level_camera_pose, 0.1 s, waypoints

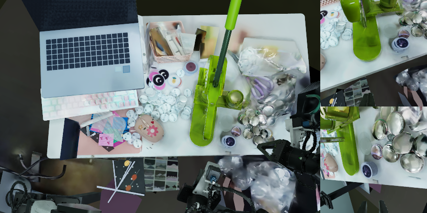R 308 865 97, -59 72 36, 69 69 -24, 15. L 117 841 21, 19 61 77, 94 10 -31, 0. Camera 954, 0 97 25, 100 0 0
R577716274441572536569569476015 L529710255519561577594510469000

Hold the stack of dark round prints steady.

R572720275432562538558578475015 L541716260519556580595511469001
